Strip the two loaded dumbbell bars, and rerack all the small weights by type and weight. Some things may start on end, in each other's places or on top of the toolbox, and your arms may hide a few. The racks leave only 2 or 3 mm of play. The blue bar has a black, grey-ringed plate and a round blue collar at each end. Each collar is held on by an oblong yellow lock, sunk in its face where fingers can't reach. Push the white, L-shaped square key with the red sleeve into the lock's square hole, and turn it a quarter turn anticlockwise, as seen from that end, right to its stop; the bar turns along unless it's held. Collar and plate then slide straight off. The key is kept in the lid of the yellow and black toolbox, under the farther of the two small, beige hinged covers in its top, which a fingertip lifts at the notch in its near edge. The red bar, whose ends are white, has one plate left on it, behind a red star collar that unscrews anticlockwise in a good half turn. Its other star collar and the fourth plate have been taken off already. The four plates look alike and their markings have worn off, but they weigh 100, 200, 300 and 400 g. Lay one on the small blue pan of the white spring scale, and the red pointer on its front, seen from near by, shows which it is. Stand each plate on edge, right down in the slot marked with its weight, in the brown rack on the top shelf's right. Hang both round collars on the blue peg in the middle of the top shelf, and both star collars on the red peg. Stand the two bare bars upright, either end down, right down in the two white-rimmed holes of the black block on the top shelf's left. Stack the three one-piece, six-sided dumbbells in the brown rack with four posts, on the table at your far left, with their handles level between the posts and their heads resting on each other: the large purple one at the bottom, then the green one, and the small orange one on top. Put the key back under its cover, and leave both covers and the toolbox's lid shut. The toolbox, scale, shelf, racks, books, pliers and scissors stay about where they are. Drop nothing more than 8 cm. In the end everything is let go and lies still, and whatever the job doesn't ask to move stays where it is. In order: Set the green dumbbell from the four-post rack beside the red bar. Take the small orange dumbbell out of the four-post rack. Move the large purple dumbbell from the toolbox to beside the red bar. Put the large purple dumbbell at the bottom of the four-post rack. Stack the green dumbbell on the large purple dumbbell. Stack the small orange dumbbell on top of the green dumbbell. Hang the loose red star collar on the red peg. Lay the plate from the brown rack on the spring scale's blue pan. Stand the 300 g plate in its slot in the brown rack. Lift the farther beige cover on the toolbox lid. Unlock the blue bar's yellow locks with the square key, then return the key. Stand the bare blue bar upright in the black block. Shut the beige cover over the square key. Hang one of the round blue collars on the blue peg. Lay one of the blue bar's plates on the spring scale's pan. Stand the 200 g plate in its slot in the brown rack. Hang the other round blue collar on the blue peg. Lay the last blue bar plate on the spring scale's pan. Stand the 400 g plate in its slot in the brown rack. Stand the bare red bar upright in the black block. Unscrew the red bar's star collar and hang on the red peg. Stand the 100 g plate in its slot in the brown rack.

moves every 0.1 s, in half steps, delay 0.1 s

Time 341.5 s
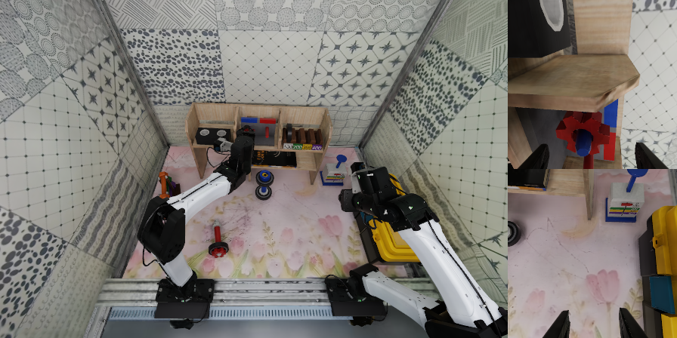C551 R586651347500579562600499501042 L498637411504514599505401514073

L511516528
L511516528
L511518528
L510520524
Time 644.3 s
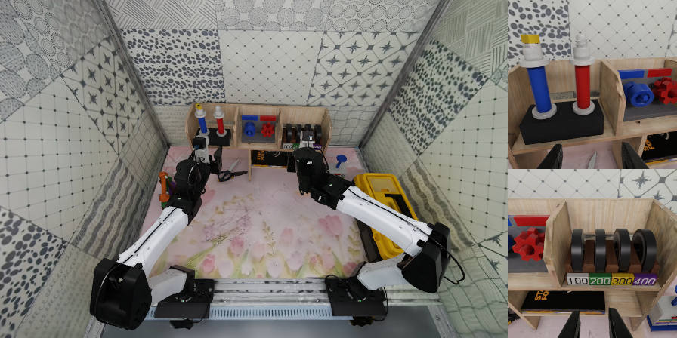C551 R548633386505527596600500495025 L468631389521499598598500479050

hold
hold
hold
hold
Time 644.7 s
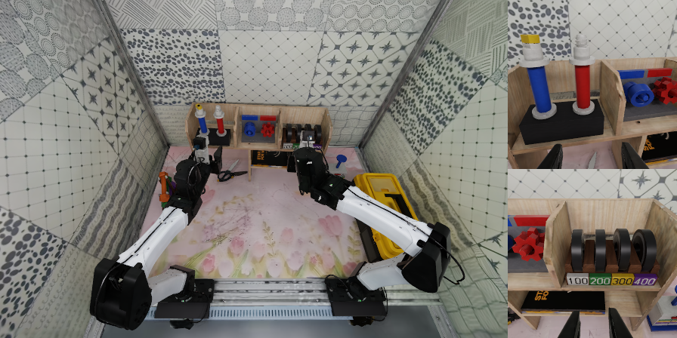C551 R548633386505527596600500495025 L468631389521499598598500479050

hold
hold
hold
hold
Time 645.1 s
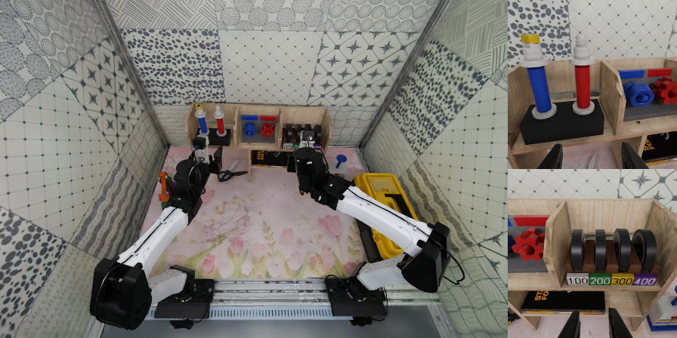C551 R548633386505527596600500495025 L468631389521499598598500479050

done
